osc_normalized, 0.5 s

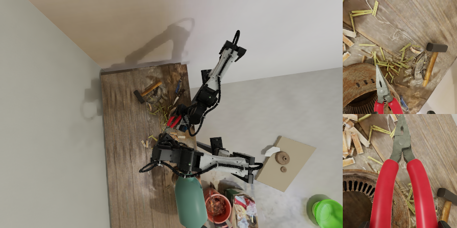R 277 9 203, 67 17 -72, 68 -51 52, 60. L 358 116 273, 36 -39 -85, 59 -61 52, 43. Camera 313 93 960, -1 -14 -99, -100 9 0

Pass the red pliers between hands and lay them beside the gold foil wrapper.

[-0.009, 0.037, -0.011, -0.005, 0.008, 0.006, 0.60, 0.000, 0.000, 0.000, 0.000, 0.000, 0.000, 0.07]
